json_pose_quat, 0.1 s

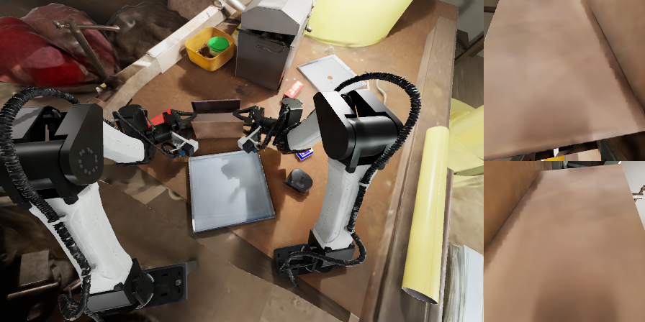R 453 -79 55, 48 86 -17, 8 15 99, 54. L 465 74 46, 46 -87 -19, -13 15 -98, 56. Camera 56 3 552, 42 -13 -90, -15 -99 7
{"right": {"position": [0.453, -0.079, 0.055], "rotation": [0.163, 0.188, 0.741, 0.624], "gripper": 0.054}, "left": {"position": [0.465, 0.074, 0.046], "rotation": [0.139, -0.204, 0.745, -0.620], "gripper": 0.056}}

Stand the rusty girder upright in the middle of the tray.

{"right": {"position": [0.464, -0.076, 0.052], "rotation": [0.168, 0.214, 0.737, 0.619]}, "left": {"position": [0.476, 0.062, 0.054], "rotation": [0.155, -0.190, 0.741, -0.625], "gripper": 0.055}}
